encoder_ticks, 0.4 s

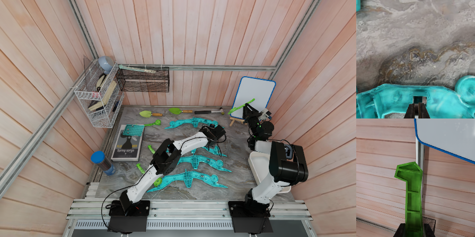R joints -12 99 45 72 -23 94, 477 -336 295, 94 21 27, 27 1 -96, 16. L joints -55 140 122 -48 -19 -31, 371 -125 61, 48 -11 -87, -33 -94 -6, 4. Camera -128 67 886, 65 -1 -76, 0 -100 1
1912,3174,2560,2864,1782,3119,16,1424,3645,3432,1497,1830,1698,4

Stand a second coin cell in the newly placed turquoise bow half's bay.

1912,3174,2560,2864,1782,3119,0,1423,3651,3407,1525,1829,1698,1
